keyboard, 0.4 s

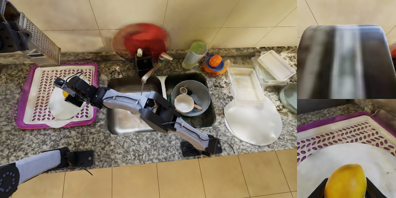R -347 641 264, -82 52 25, 30 2 95, 55. L -371 334 318, -9 63 77, 99 -3 14, 64. Camera 707, 6 93 36, 100 -6 0

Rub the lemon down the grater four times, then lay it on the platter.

R> a5 f9 w2 x11 L> a1 f1 x10
